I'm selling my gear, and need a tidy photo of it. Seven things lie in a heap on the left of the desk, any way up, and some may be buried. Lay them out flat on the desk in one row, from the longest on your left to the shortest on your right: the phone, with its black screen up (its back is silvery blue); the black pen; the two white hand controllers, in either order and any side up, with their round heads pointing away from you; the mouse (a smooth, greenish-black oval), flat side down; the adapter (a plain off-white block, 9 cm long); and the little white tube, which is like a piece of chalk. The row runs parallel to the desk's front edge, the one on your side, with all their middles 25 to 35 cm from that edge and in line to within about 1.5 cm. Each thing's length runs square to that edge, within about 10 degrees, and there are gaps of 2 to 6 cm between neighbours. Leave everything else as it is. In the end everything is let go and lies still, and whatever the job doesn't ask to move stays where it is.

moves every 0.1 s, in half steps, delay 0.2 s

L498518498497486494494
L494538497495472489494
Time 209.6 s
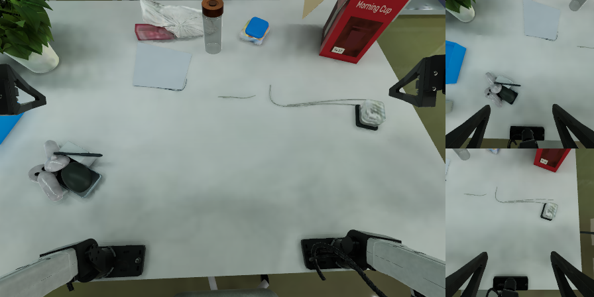C566 R587561309499586551600498505094 L409563300497588547600499508094

L493552495494458483490
L490548497498450484493
L488538498502446486489
L488534498504444486493
L488536498504442488490
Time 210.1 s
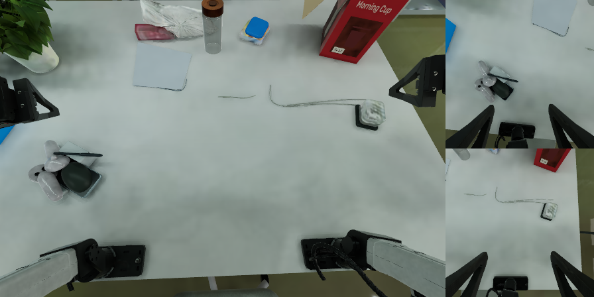C566 R587561309499586551600498505094 L408574298498592539596492526081

L490538499504442488493
L490540501506442489489
L488540500505442491493
L488540500505440491490
L488538502505440493493
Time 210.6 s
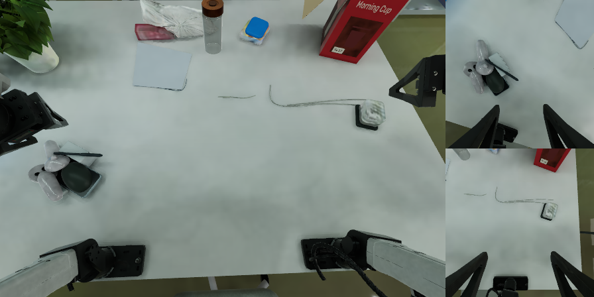C566 R587561309499586551600498505094 L407586297494594532581486557065

L488538500505440493489
L488540500505440495493
L486544500505440495490
L486544500505440497493
L488528502506456499500
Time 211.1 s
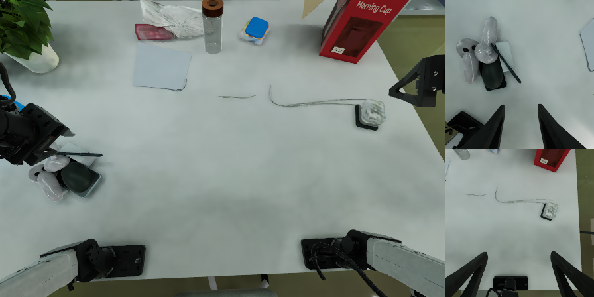C566 R587561309499586551600498505094 L405598296490596526553483583047

L489524505506458501493
L489524505504462501493
L490528501502464500500
L490522501500472500500
L492522501500474502493
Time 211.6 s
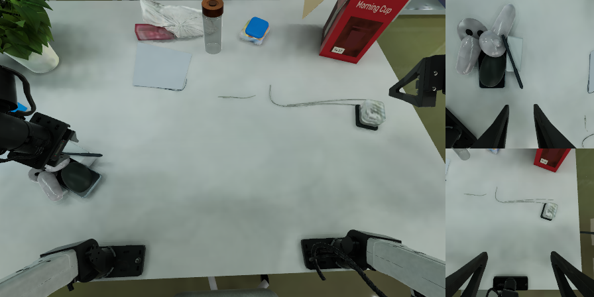C566 R587561309499586551600498505094 L404604295487596525532480593037

L492520501500478502493
L492522497498478502500
L492522497498480502500
L492522497498480502500
L493522495498480502500
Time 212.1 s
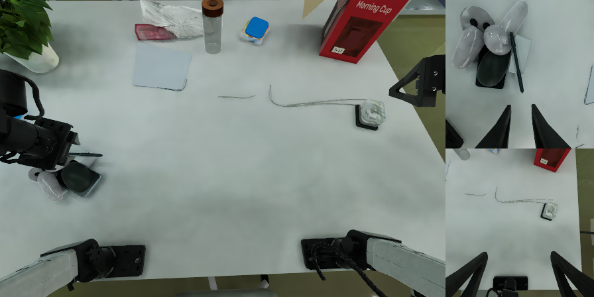C566 R587561309499586551600498505094 L403607296485596524519479596031

L494516497497484504500
L494510497497490504500
L494506497495494503500
L497506495495496503500
L497506495495496503500
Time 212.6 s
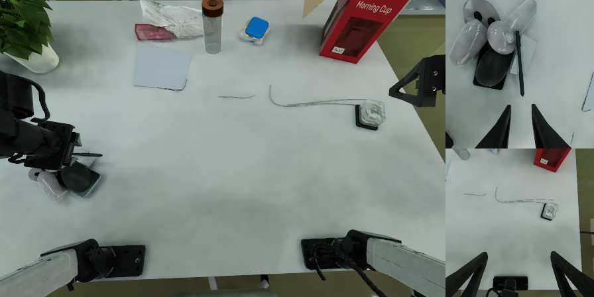C566 R587561309499586551600498505094 L403610296484596523511479597031

L497504495495496503500
L497504495
L499502496
hold
hold
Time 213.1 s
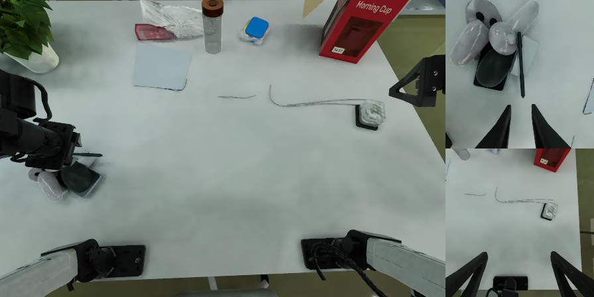C566 R587561309499586551600498505094 L402611295483596521509480598031

hold
hold
L497518510500496500500
L493534523500488500500
L493532521500490500500
L496520518502492500500
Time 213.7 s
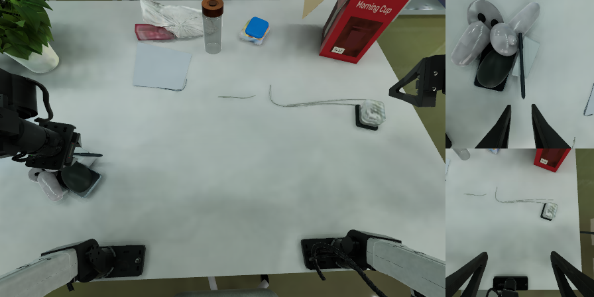C566 R587561309499586551600498505094 L402612296482596519507482598031

L496504512506496501500
L497498510506498503500
L494518511
L492534511
L490544511
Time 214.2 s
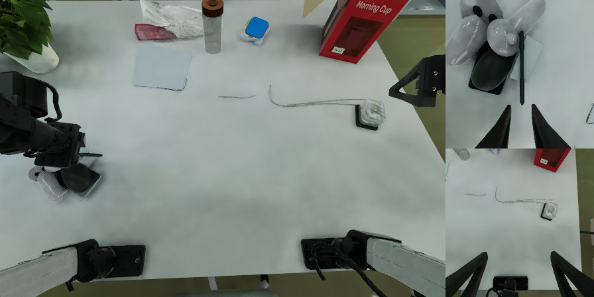C566 R587561309499586551600498505094 L402615297481596518504482598031

L490532513
L488524514
L488518514506500501500
L490522511
L491522509
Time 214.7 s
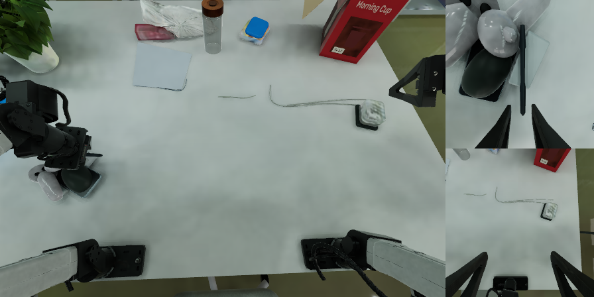C566 R587561309499586551600498505094 L401621298481596518504482598031

L489522509
L489520507
L489520507
L489516505
L489510505
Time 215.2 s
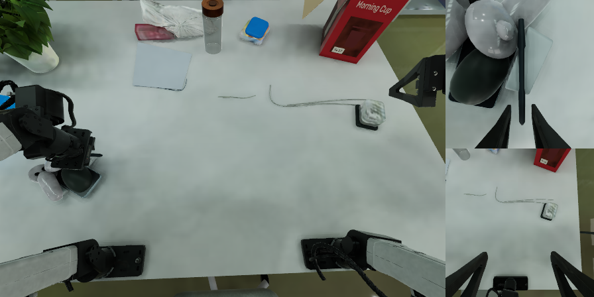C566 R587561309499586551600498505094 L401625299481596519504482598031

L490506503
L490504501
L492504501
L492504499
L496504499
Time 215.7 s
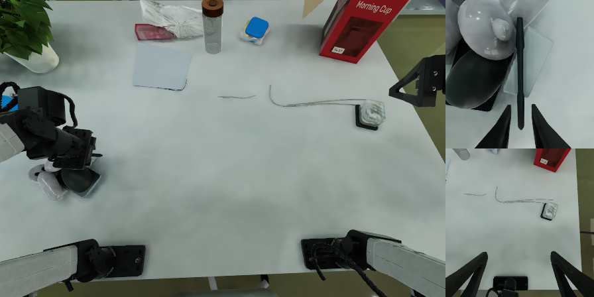C566 R587561309499586551600498505094 L400626300480596519504481598031

L498504500
hold
hold
hold
hold
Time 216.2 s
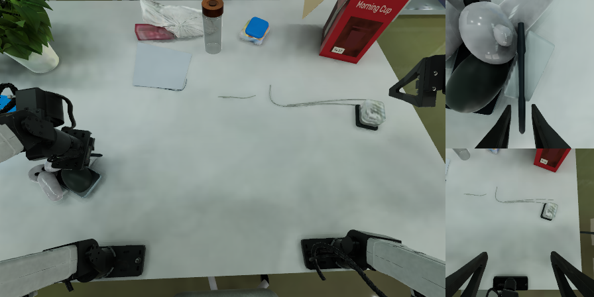C566 R587561309499586551600498505094 L399627300480596519505481598031

L502500500500500498470
L502500500500500498470
L502500500500500498488
L502500500500500498492
L502500500500500498492
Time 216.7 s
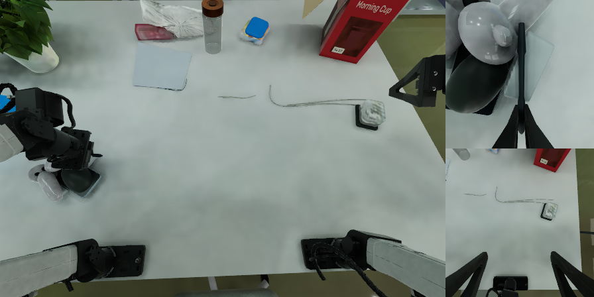C566 R587561309499586551600498505094 L399627300480596520505481598009

L502500500500500498492
L502476500
L502454500
L502430502
L500412502
L500426500
L501446492
L502466488
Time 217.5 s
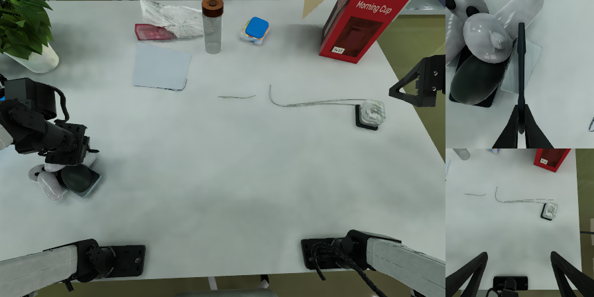C566 R587561309499586551600498505094 L399620302482596520504480598009

L501470490
L499470496
L498468500
L498472502506500503492
L498480502
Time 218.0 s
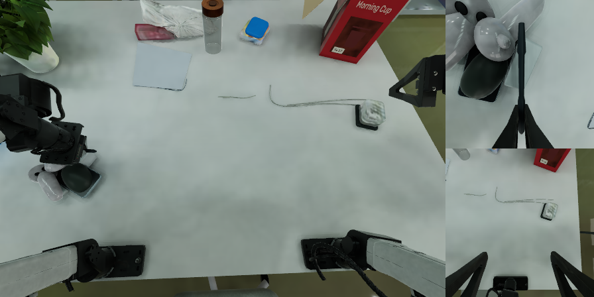C566 R587561309499586551600498505094 L400618300482597518504482598009

L498492500
hold
hold
hold
hold
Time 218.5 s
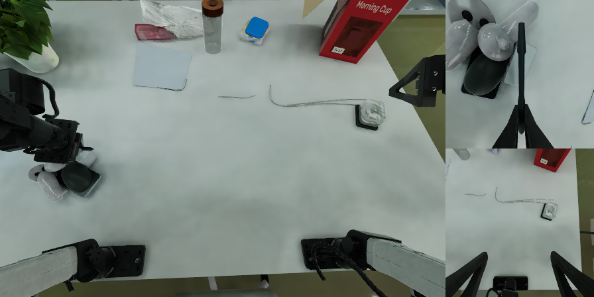C566 R587561309499586551600498505094 L400615300482596520504480598009

L509502495497516504492
L518504488493530505492
L527504481491544505492
L534508474489550505492
L543514469487556504492
L549522464485558504492
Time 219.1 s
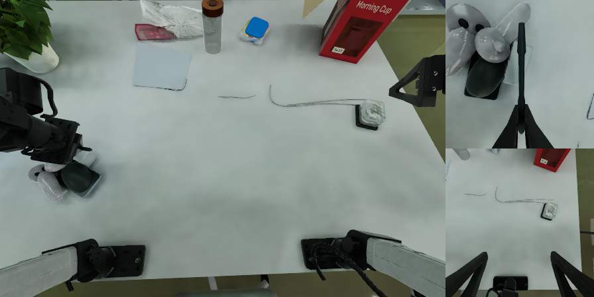C566 R587561309499586551600498505094 L400613300481596522519481596009

L550524462484560502492
L547524464484560502492
L547524464486558500492
L549524464486560500492
L549524464486560500492
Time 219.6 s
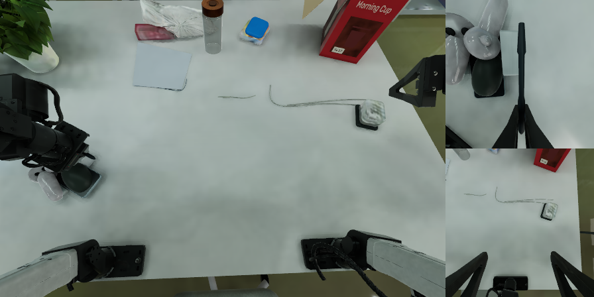C566 R587561309499586551600498505094 L406614296485596523550488586009

L549522466488560500492
L547526466488560502492
L545526464488560502492
L543528466488560500492
L543528468490558501492
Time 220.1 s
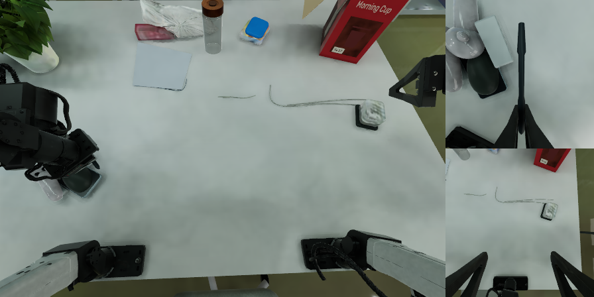C566 R587561309499586551600498505094 L412614292488597523574493567009

L541530469490560501492
L542532471490560501492
L538532473492560501492
L538534475492560501492
L536534477494558501492
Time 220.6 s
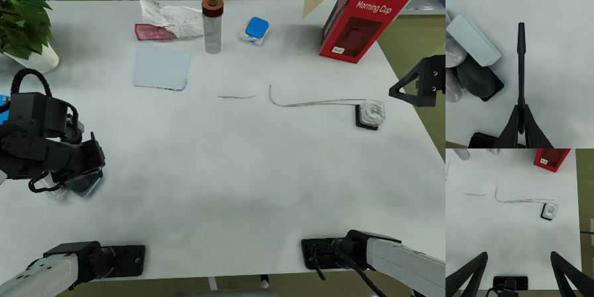C566 R587561309499586551600498505094 L417616289492597522592499539009

L535536479494556499492
L537552481496540497492
L538562487499526496492
L537564493503516496492
L530546502505510495492
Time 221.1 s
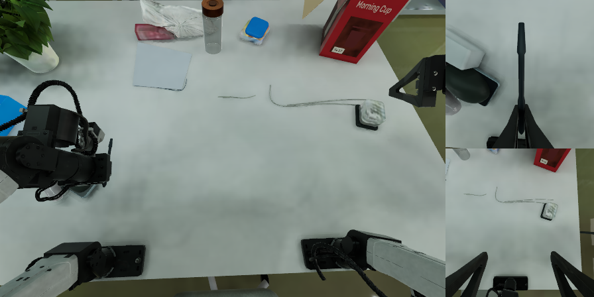C566 R587561309499586551600498505094 L421623283496598517600503510009

L523542509507504495492
L517540510507502495492
L517546506503502494492
L516544504
L516542504
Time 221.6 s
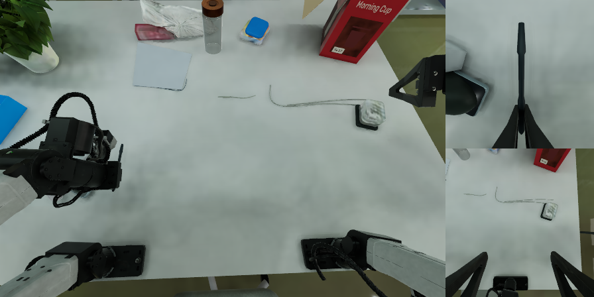C566 R587561309499586551600498505094 L423629283496598520600502506009

L516540504
L516540502
L516540500
L516536498
L517530496
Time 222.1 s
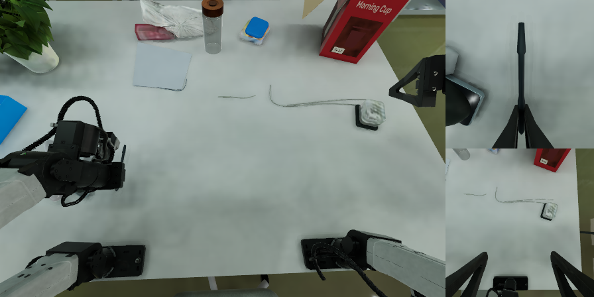C566 R587561309499586551600498505094 L423632284496598520600502506009

L517526496
L515524494
L515524492
L515524492
L513520494
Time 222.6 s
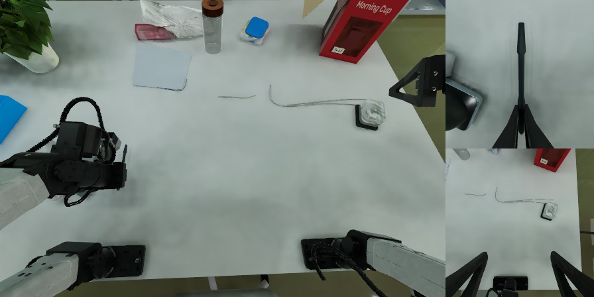C566 R587561309499586551600498505094 L424633285497598521600502505009

L508510499
L506504503
hold
hold
hold
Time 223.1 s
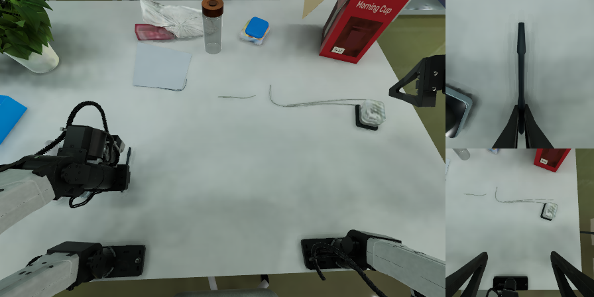C566 R587561309499586551600498505094 L425636284499598520600500505009

hold
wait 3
L498500498500500502524
L498500498500500502524
L498500498500500502518
hold
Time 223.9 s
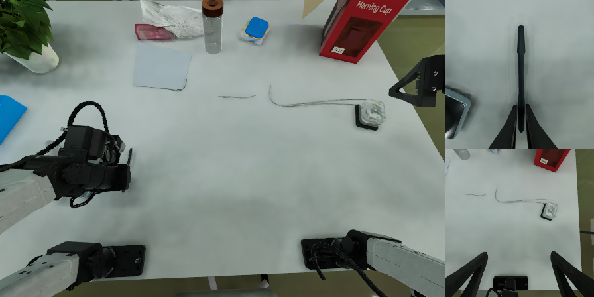C566 R587561309499586551600498505094 L426636284499598520600500505022

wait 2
L499480494
L499460490
L500430486501494496500
L500402484501488494500
L486376488499476490500
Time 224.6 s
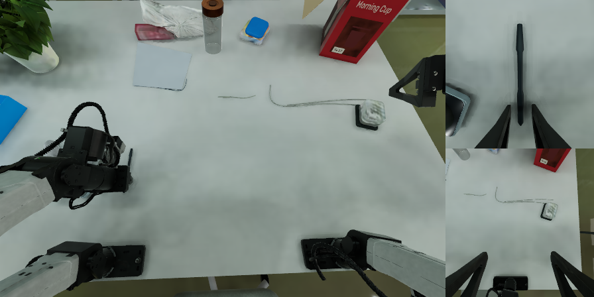C566 R587561309499586551600498505094 L426635283499598519600500505032

L470366482494468485500
L446396484488466482500
L433430487486470482500
L433458491484476482500
L433476503486486482500
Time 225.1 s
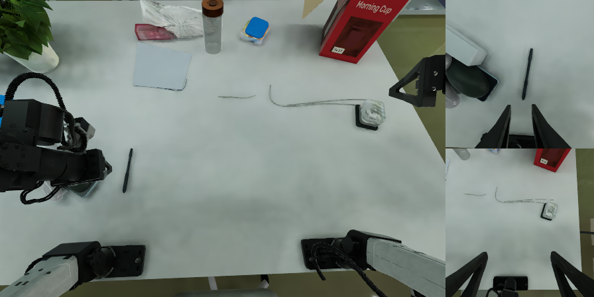C566 R587561309499586551600498505094 L417613285500597522596494526032

L431480519492490485500
L428482526496492485500
L453484520499498490500
L451484522501498490500
L444482525501496490500
